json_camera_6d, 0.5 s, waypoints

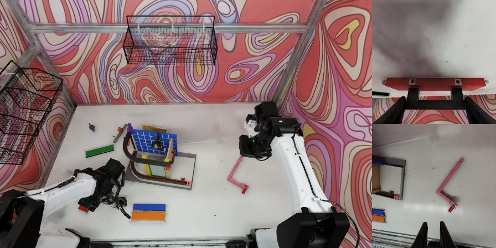R 212 104 759, -18 38 91, 98 12 15, 13. L -376 283 848, -53 37 77, -35 73 -59, 75. Camera 872, 0 -64 -77
{"right": {"position": [0.212, 0.104, 0.759], "rotation": [0.054, -0.916, 0.397, 0.982, 0.120, 0.145], "gripper": 0.013}, "left": {"position": [-0.376, 0.283, 0.848], "rotation": [0.776, 0.575, 0.258, -0.345, 0.731, -0.589], "gripper": 0.075}}

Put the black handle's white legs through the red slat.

{"right": {"position": [0.212, 0.104, 0.759], "rotation": [0.053, -0.916, 0.398, 0.982, 0.120, 0.145], "gripper": 0.014}, "left": {"position": [-0.378, 0.284, 0.848], "rotation": [0.769, 0.581, 0.267, -0.345, 0.729, -0.591], "gripper": 0.034}}
